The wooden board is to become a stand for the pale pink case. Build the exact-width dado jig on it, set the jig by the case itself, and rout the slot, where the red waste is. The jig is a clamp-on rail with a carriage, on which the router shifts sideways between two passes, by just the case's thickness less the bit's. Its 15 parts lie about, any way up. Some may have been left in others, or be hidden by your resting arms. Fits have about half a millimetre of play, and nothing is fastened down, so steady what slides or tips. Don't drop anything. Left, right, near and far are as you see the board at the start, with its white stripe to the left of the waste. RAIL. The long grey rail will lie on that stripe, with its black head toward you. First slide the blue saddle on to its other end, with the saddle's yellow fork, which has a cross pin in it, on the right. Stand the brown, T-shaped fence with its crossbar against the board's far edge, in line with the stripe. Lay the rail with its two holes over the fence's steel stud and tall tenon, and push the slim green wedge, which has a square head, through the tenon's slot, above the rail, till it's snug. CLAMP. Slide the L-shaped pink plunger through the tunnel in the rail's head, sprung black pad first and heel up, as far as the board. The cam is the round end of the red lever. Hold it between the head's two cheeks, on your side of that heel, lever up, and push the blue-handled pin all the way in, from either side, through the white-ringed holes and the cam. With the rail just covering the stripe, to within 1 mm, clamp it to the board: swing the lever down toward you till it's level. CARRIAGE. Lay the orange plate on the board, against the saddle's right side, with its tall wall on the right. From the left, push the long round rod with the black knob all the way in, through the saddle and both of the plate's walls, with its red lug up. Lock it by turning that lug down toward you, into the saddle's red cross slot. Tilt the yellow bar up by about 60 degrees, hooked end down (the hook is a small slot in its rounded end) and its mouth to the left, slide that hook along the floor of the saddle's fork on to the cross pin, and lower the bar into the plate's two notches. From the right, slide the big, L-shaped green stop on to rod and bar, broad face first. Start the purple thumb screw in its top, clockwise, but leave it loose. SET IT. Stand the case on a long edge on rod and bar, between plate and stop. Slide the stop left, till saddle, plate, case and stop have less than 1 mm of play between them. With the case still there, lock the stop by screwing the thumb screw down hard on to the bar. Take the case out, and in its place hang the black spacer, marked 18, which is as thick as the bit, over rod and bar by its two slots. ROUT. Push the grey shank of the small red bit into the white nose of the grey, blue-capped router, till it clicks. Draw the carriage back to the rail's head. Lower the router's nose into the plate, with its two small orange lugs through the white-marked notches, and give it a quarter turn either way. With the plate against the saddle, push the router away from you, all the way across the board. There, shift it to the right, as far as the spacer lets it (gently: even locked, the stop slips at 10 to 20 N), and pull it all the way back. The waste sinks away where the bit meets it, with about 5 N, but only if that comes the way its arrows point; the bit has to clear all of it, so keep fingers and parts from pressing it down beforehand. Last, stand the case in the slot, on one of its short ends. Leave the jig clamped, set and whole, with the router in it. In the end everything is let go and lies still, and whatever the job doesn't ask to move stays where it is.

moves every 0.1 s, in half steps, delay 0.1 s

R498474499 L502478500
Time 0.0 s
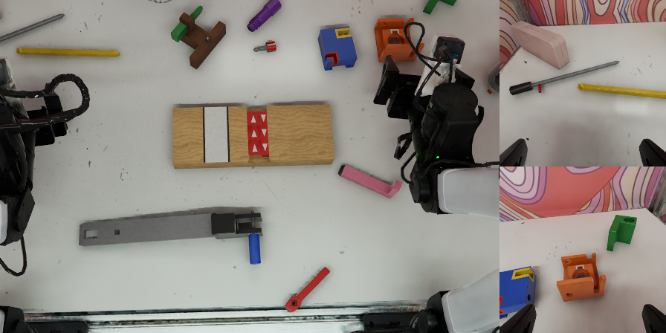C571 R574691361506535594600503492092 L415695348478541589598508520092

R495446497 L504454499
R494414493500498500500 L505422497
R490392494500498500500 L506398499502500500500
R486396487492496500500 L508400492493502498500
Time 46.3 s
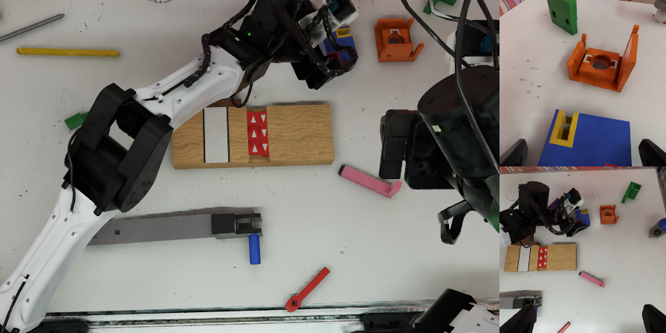C571 R551629309499578563600500502092 L547705377581549532538499407091

L470492495
L459478492
L462452495
L466446502505498497500
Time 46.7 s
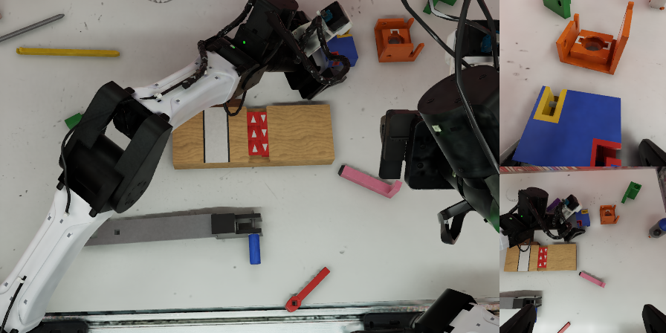C571 R551629309499578563600500502092 L544709373580552530537497407091

L471450507507498496500
L476460504505498497500
L479472499
L479474499
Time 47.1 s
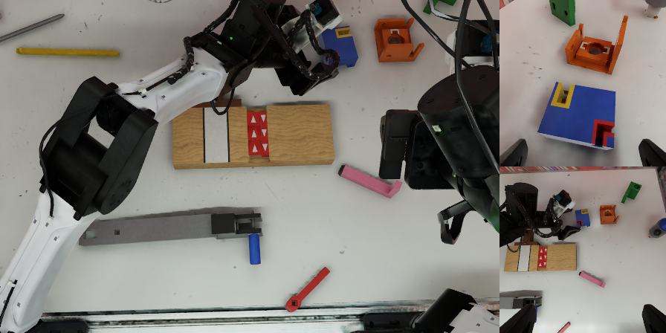C571 R551629309499578563600500502092 L540704373580551531538497407091

L480472503
L478468503506500499500
L479466505508500498500
L483470506506500499500
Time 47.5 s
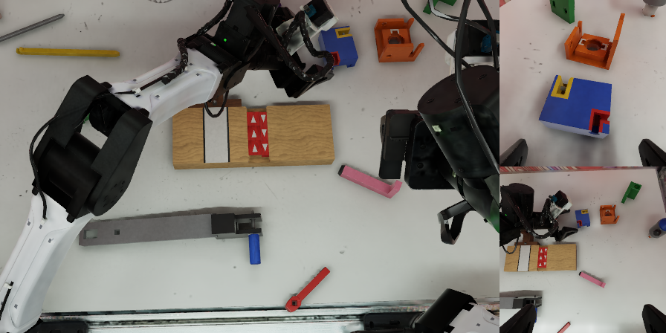C571 R551629309499578563600500502092 L537703371580552531538496408091

L489474507506500499500
L494480508
L493482506
L493482506
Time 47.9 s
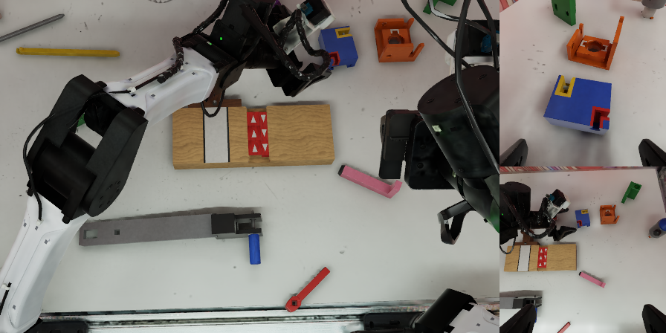C571 R551629309499578563600500502092 L536702371580551531538496408091

L493482506
L495482505
L497486505
L499496502
hold
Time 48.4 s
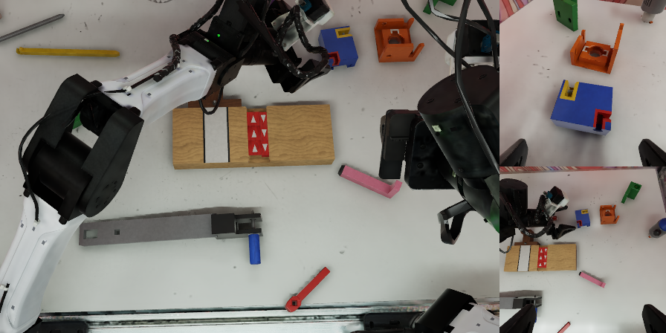C571 R551629309499578563600500502092 L536699372580550532538498408091

L500504500
L500504500
L500504500
L500504500
L500504500
L500504500
L500504500
hold
L514512505501512498500
L525522510502522493500
L539530517504528491500
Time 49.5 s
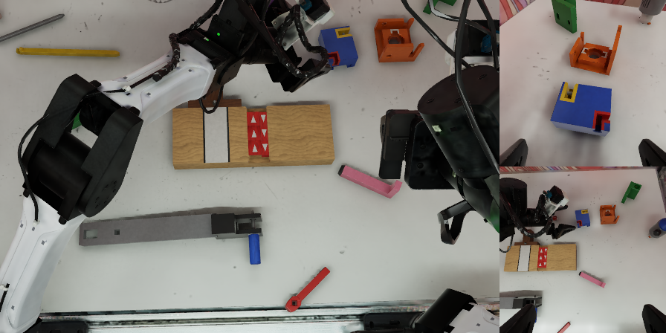C571 R551629309499578563600500502092 L537697373582548531536499407091

L538558511499530494500
L529576499494526499500
L526574489490520502500
L523560486491512504500
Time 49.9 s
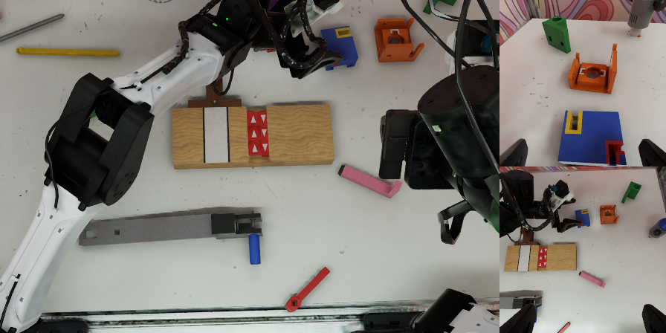C571 R551629309499578563600500502092 L542697377588541524525502403091

L522548488493508504500
L522546488493506504500
L522550488493504504500
L522556488491504506500
